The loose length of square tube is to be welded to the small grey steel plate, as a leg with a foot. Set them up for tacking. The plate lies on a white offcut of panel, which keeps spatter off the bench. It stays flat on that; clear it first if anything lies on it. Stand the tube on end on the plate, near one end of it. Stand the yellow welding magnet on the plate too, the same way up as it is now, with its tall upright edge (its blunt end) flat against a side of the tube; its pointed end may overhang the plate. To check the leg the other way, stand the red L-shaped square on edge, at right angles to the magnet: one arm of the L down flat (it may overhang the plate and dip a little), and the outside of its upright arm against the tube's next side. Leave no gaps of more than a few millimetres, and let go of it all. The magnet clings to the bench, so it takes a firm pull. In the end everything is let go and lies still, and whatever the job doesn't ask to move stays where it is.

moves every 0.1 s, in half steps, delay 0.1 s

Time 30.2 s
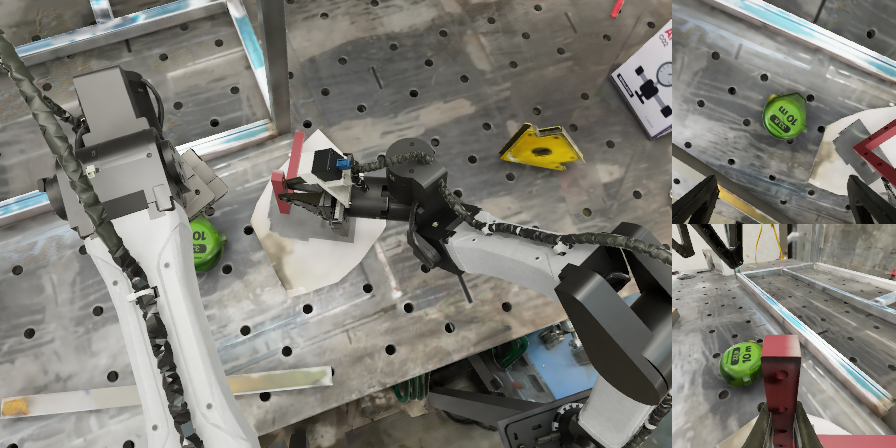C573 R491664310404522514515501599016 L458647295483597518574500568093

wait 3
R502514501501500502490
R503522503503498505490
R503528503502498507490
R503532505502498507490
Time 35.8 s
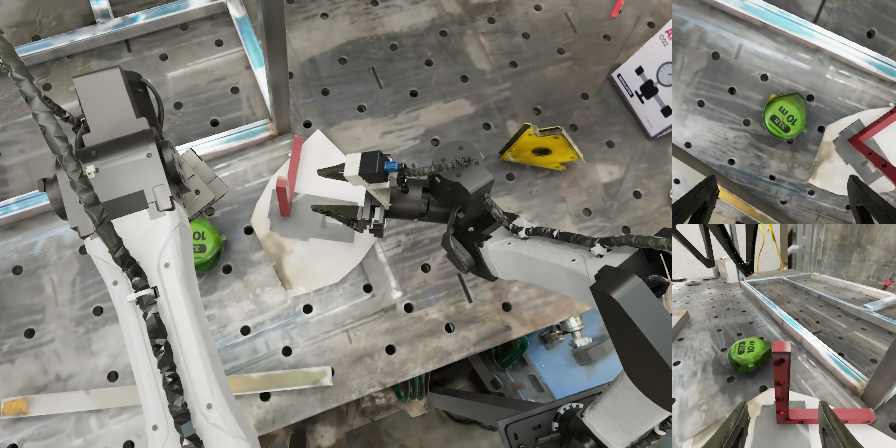C573 R503660309402517514515500599050 L458647295483597518574500568093

R570474516496500484500
R586472525497502482500
R588484519494500479500
R587492517492498479500
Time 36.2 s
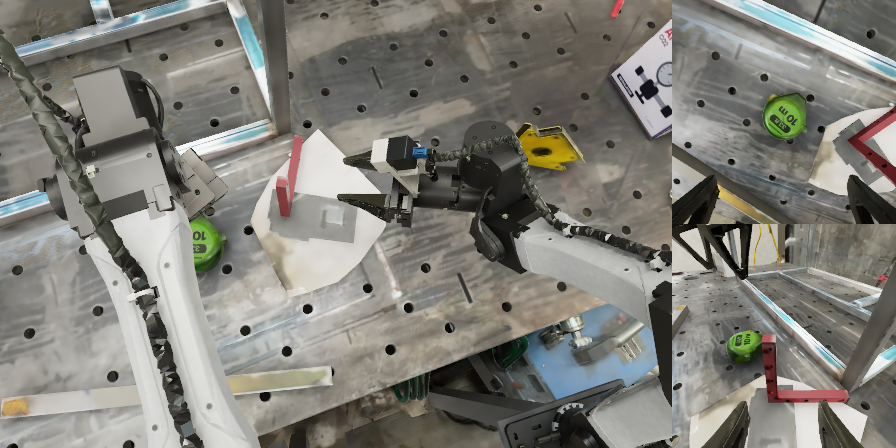C573 R513655312404523516516499599050 L458647295483597518574500568093

R565496513492496483500
R566496511492496483500
R572498511492496483500
R585494515493496481500
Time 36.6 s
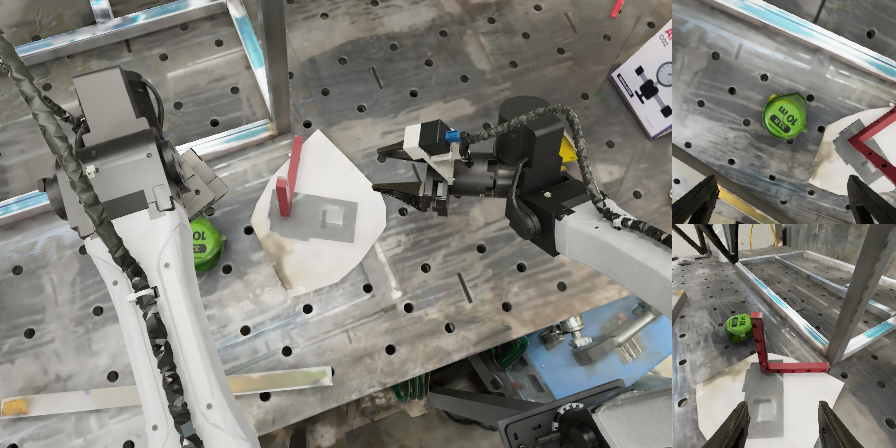C573 R524654315406532515516500599050 L458647295483597518574500568093

R571490513496498486500
R569494508494496486500
R572500502492494483500
R585498508492494483500
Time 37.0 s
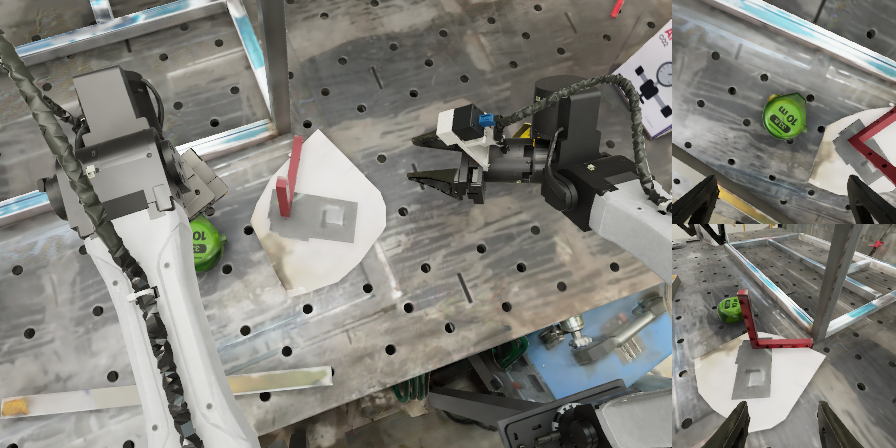C573 R536654319410539516517499598050 L458647295483597518574500568093

R571500508493496488500
R570510502489496486500
R573522499484494485500
R584520506484496483500
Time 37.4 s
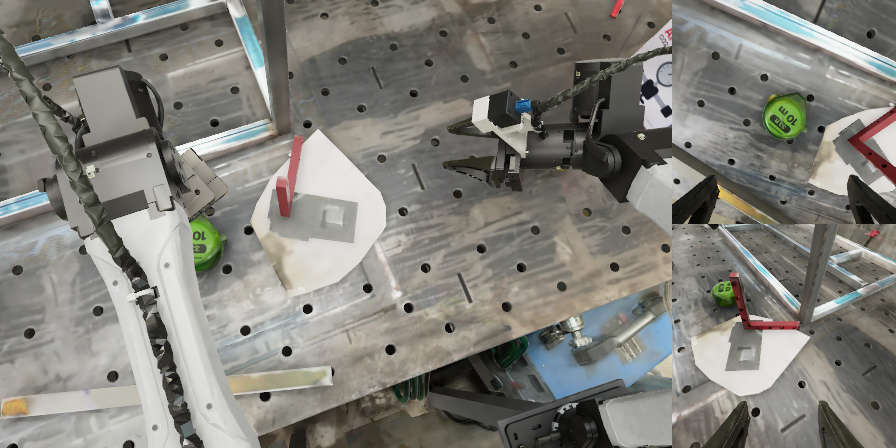C573 R548651322413546517517496598050 L458647295483597518574500568093

R571518506485498487500
R571522500484498485500
R575522501484496483500
R590522507485498481500
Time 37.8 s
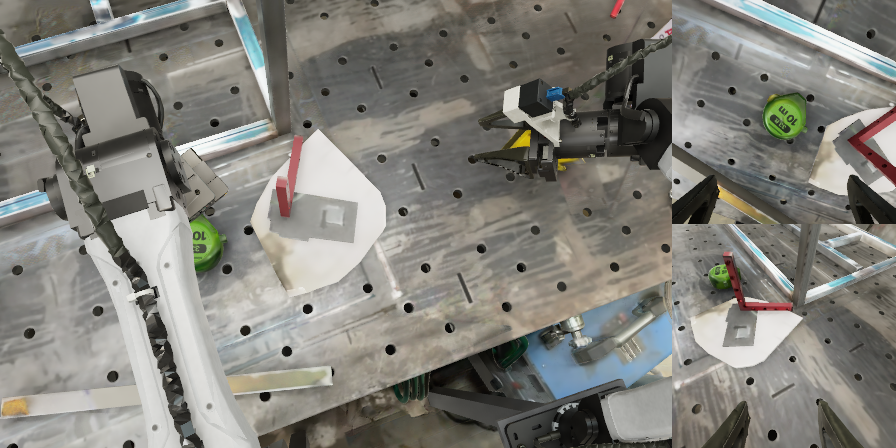C573 R558651324416551517517496598050 L458647295483597518574500568093

R576522503484500483500
R576526497482500482500
R576528497482498482500
R588528505483498480500
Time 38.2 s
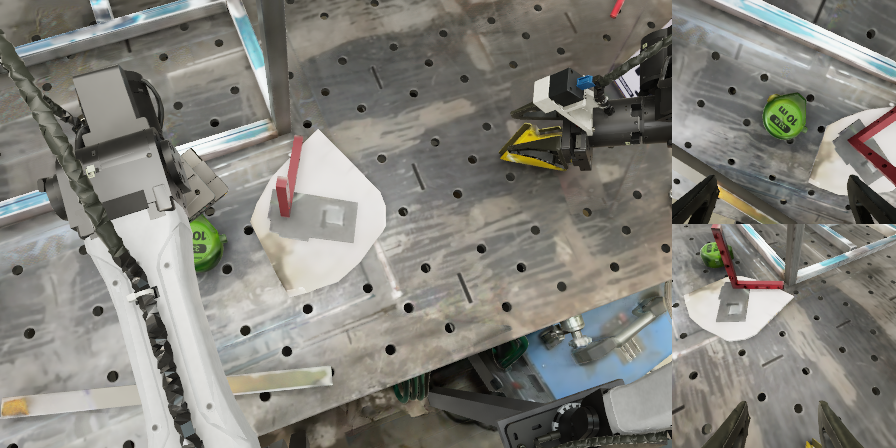C573 R570651328421559516517496598050 L458647295483597518574500568093

R577528502482500484500
R576532497482500484500
R576536495480498484500
R584536499482500484500
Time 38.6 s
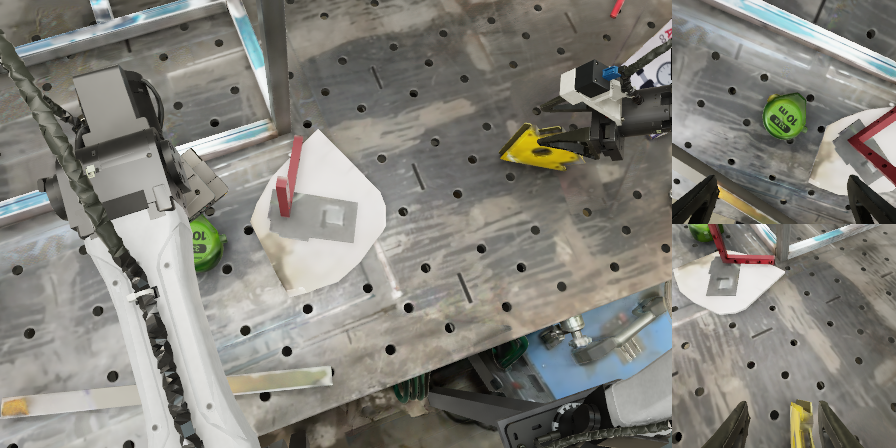C573 R582652332426566516517495598050 L458647295483597518574500568093

R573536499481500486500
R563536491481500488500
R551534490482498491500
R546532491483500493500
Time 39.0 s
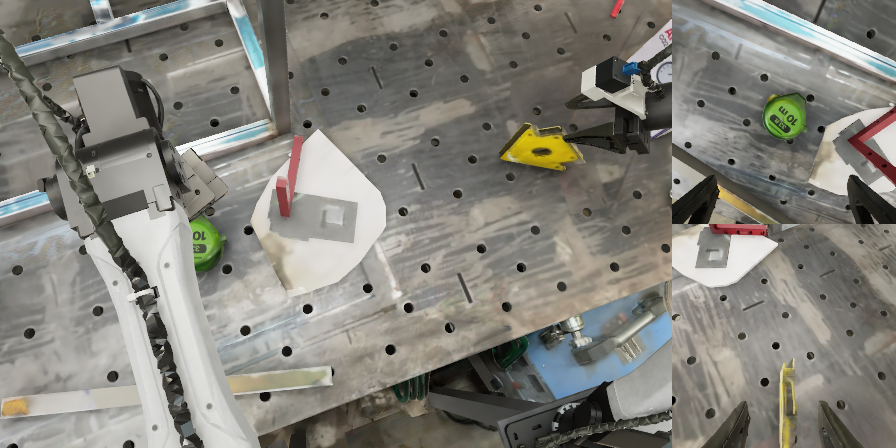C573 R593655334432571516517495598050 L458647295483597518574500568093

R543532490483500495500
R539530488483502495500
R532526489484502497500
R527526487484502497500
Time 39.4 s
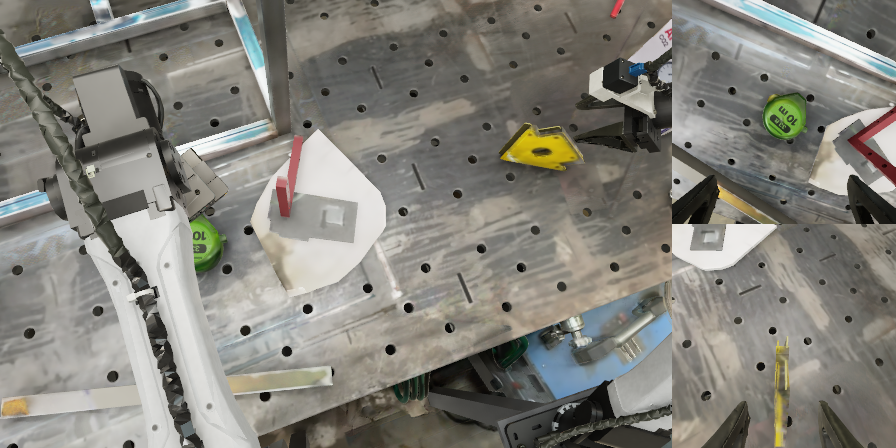C573 R598657335435574515516495599050 L458647295483597518574500568093

R526524489484502497500
R528526491484502497500
R528526491484502499500
R522524488484502499500
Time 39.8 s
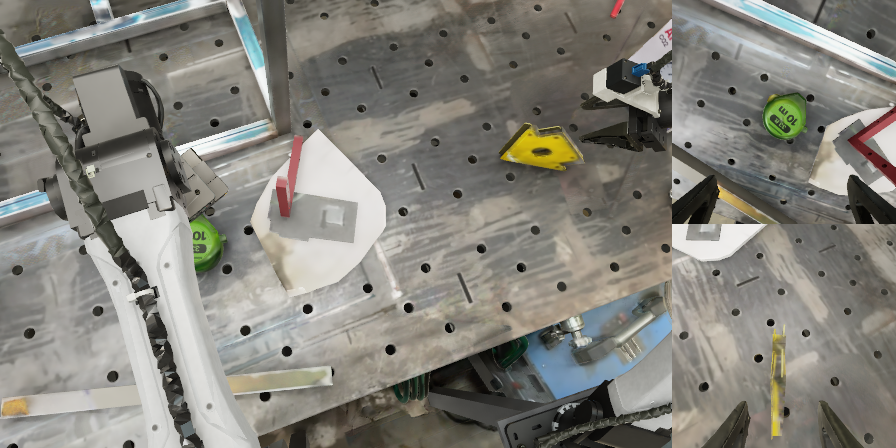C573 R600658336436576515516495599050 L458647295483597518574500568093

R517522486483502501500
R511518484485502502500
R508518486485502502500
R508518486484502504500
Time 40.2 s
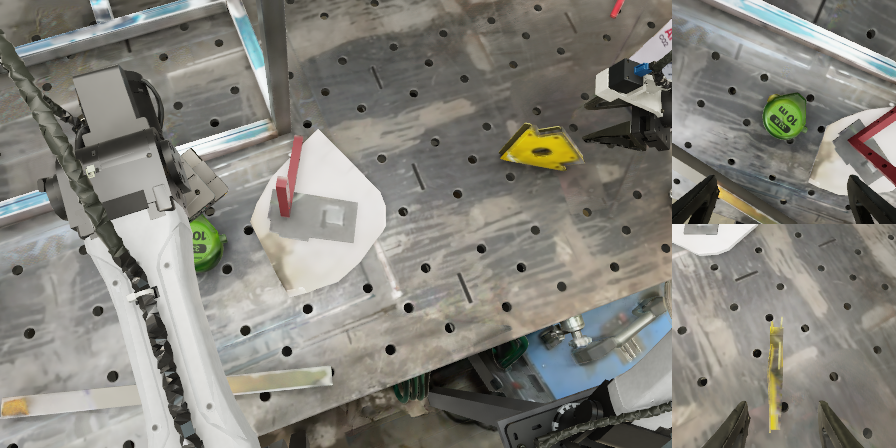C573 R602659336437577514516495599050 L458647295483597518574500568093

R508518486484502504500
R508516486487502502500
R505510489491502502500
R502502492
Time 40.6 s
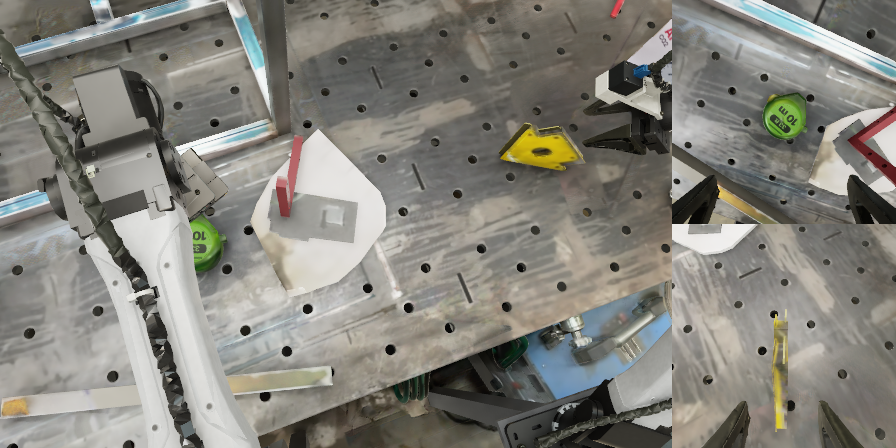C573 R603661335437577511517500599050 L458647295483597518574500568093

hold
hold
hold
hold
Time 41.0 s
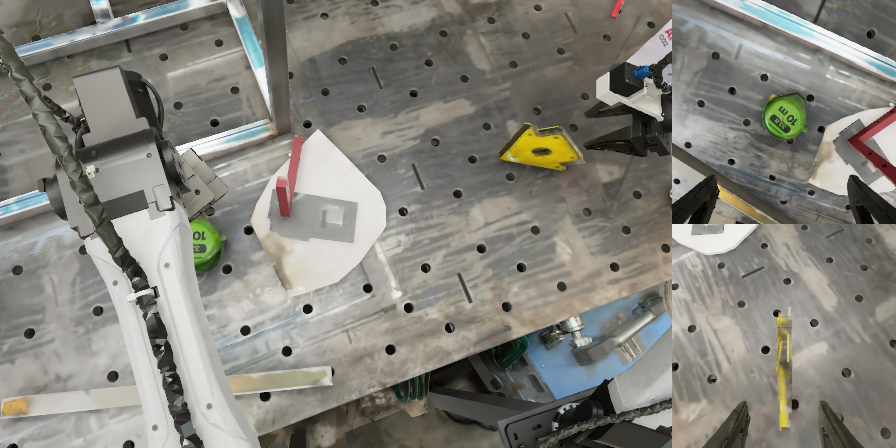C573 R603661334437577510517502599050 L458647295483597518574500568093

R493520502
R487540502
R482556505
R482552511505502497500
R482540518509502496500
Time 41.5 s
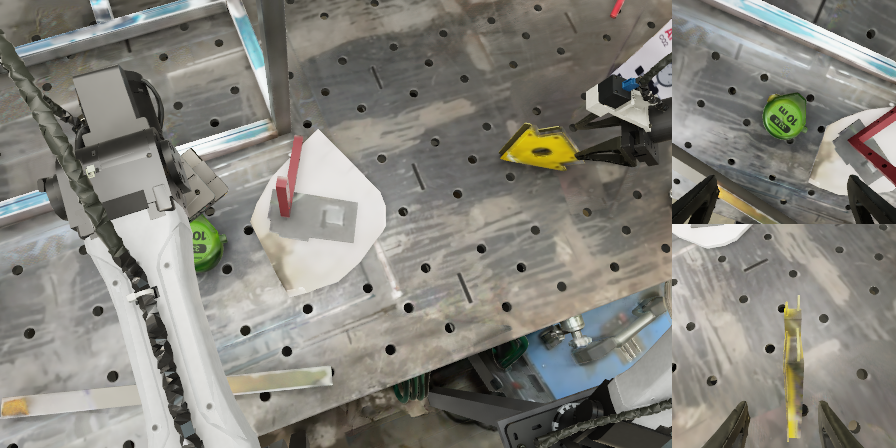C573 R602668332436576507517505598050 L458647295483597518574500568093

R480530519510502495500
R484512518510502495500
R486506519509502496500
R489502516509502496500
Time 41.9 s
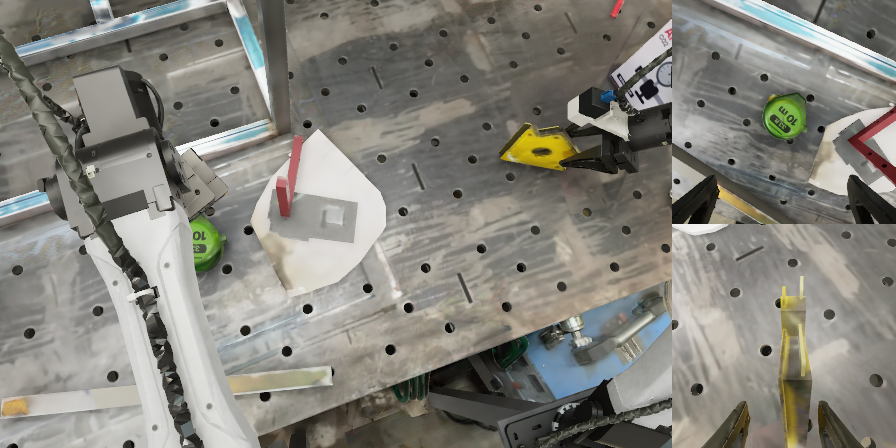C573 R601675333437577508518505598050 L458647295483597518574500568093

R488504513509500498500
R485504510507500498500
R485502510507500498500
R483506510507500498500
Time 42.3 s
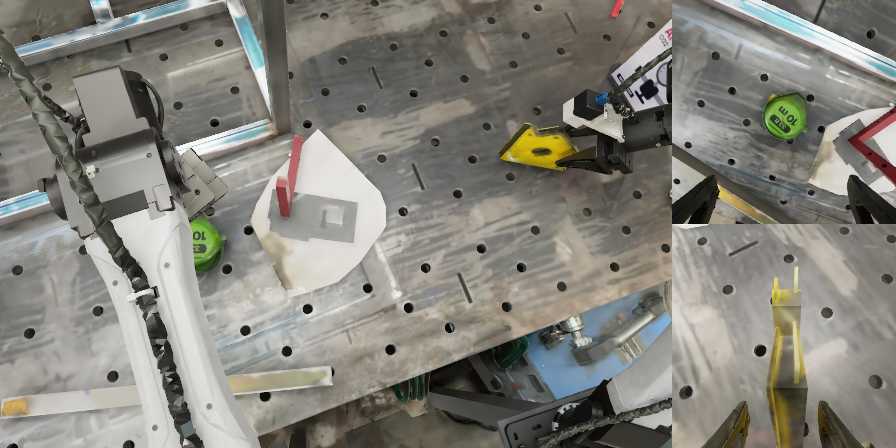C573 R600677334437577509518503598050 L458647295483597518574500568093

R485502508505500497500
R489496509507500498500
R491490510507500498500
R491490508
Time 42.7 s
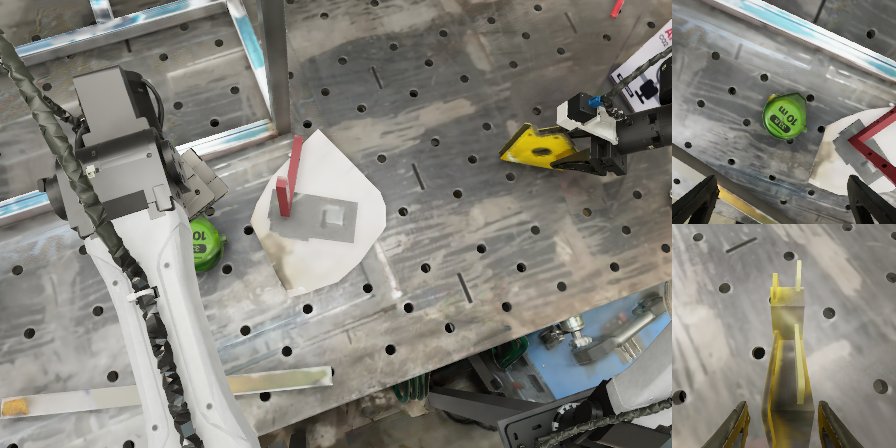C573 R599679334437577510518503598050 L458647295483597518574500568093

R490490505
R490488505
R493488504
R494486505
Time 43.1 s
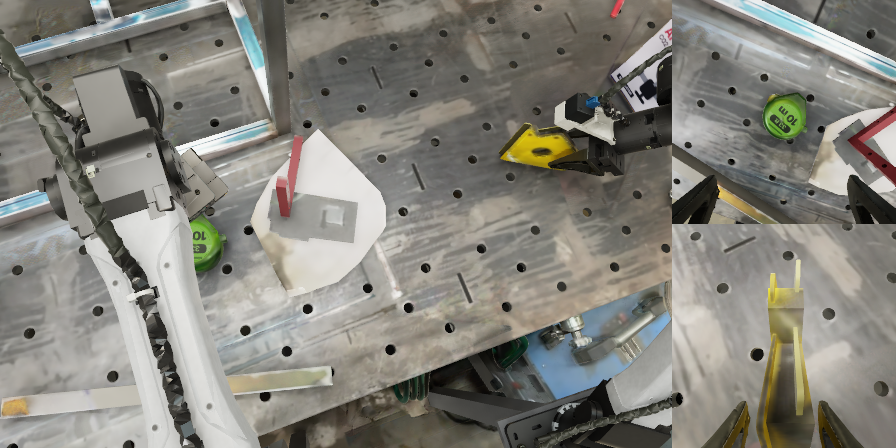C573 R599680334437577510518502598050 L458647295483597518574500568093

R499486504
R499490502
R500496500
hold
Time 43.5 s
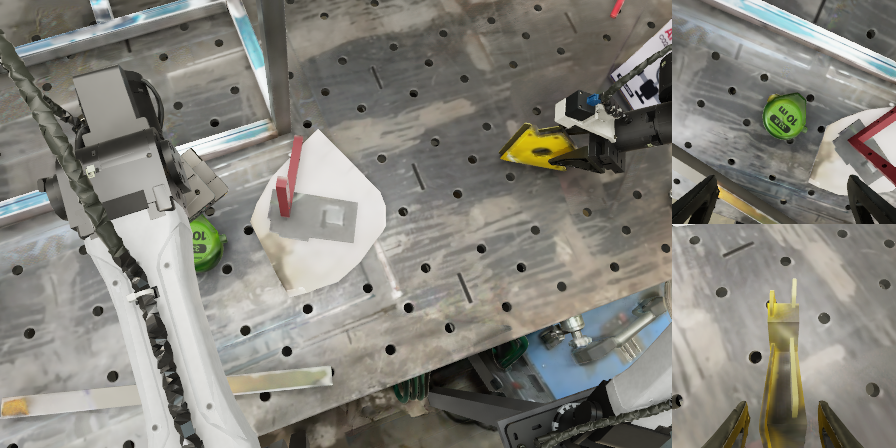C573 R598678335438578511518500598050 L458647295483597518574500568093

hold
hold
R500502500498500499460
R500502500498500499460
R500502500500500500469
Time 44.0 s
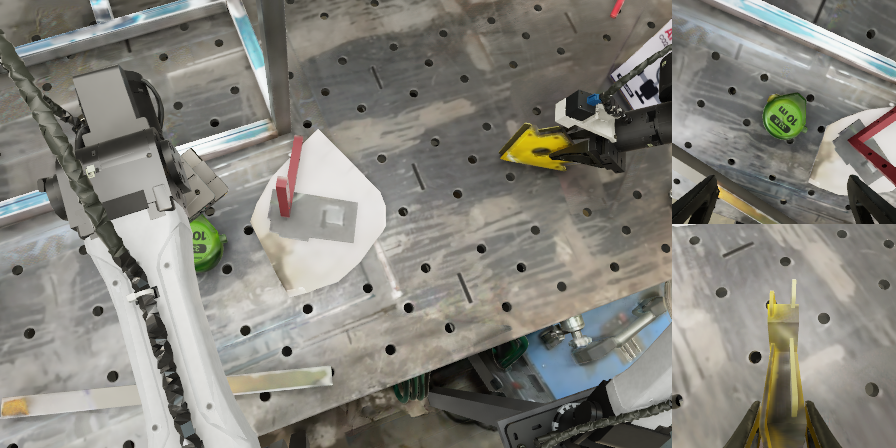C573 R598678335438578512518500598023 L458647295483597518574500568093

R500500500498500501487
R500500500498500501487
R500502500498500501487
R500474500
R500446500
R500404500
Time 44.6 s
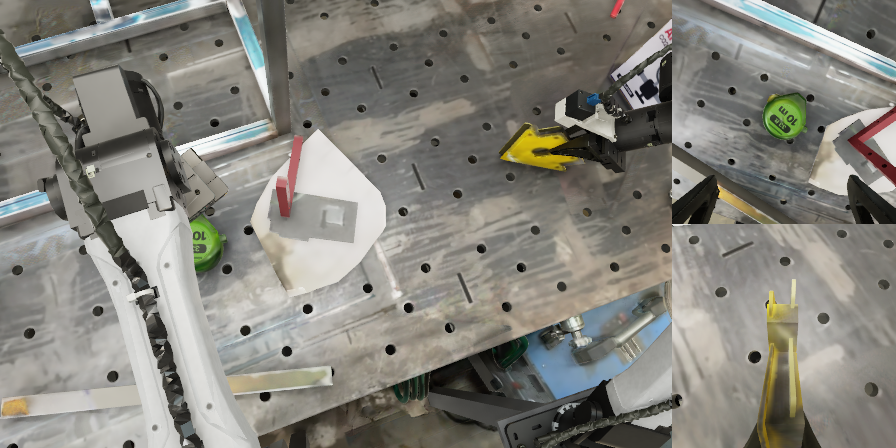C573 R598678335438578511518500598014 L458647295483597518574500568093

R501364498
R495368496504502509490
R484382499509504519490
R481428492507504519490
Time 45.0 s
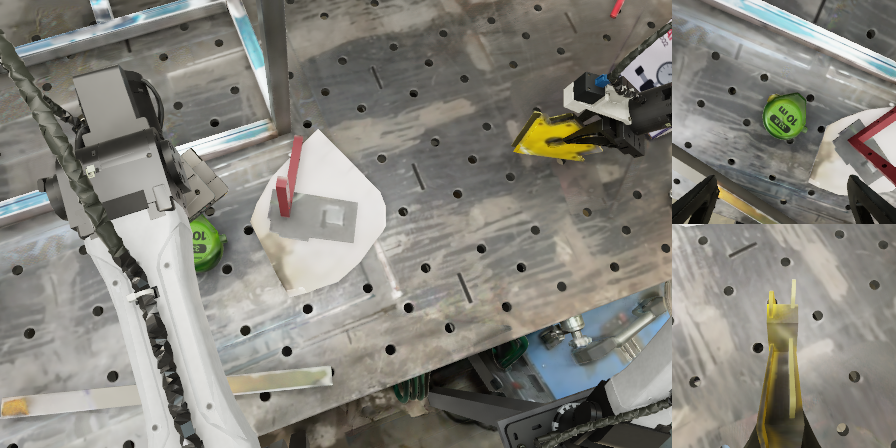C573 R600668336444582508516501599014 L458647295483597518574500568093

R486460490501504517490
R490470497502504513490
R491472502506504514490
R493472504507504512490
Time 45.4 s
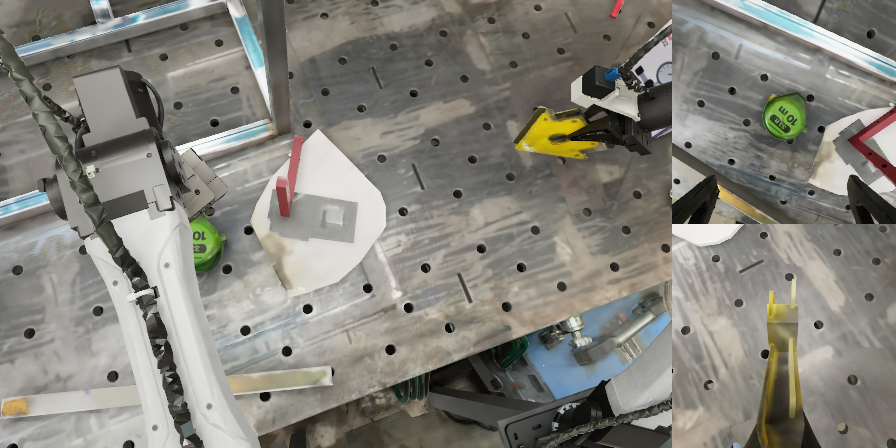C573 R598664335442581508517503599014 L458647295483597518574500568093

R494474505507502510490
R493476504506502508490
R493480502505500504490
R495484503
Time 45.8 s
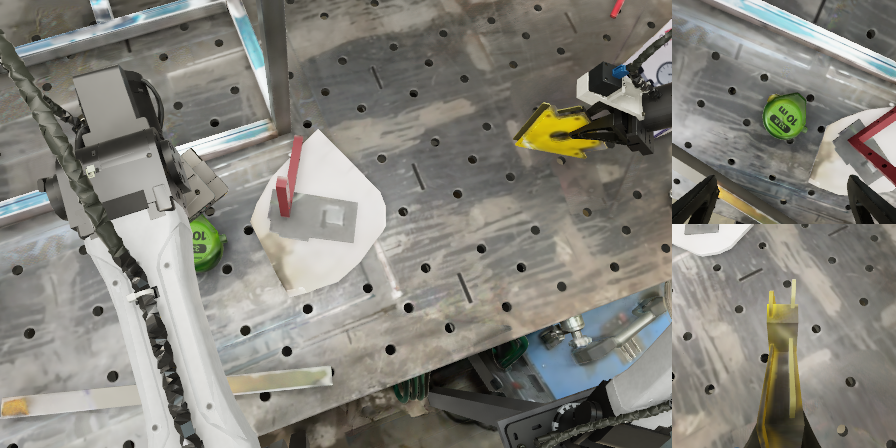C573 R598662335439578509518502598014 L458647295483597518574500568093

R498492501
hold
hold
hold
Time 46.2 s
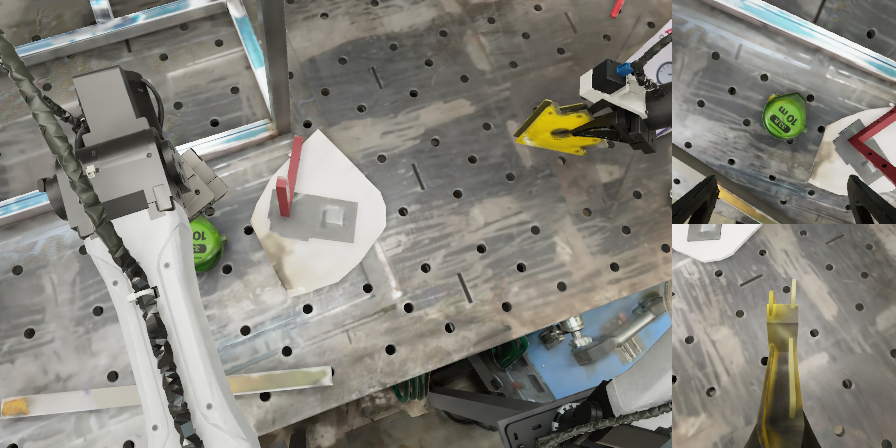C573 R598661335438578511518501598014 L458647295483597518574500568093

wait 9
R476504489
R450506477
R427508464
R412502460
R412500466504498499490
